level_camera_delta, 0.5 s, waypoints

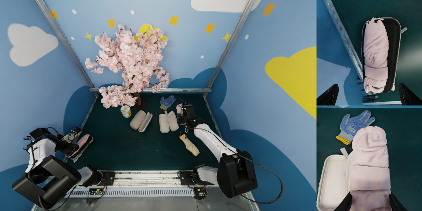R 185 650 423, -2 72 69, 100 0 3, 45. L -557 696 225, -19 93 31, 86 31 -40, 89. Camera 803, 1 78 63, 100 -2 0

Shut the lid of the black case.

R449505497505499503495 L511499529492499500502
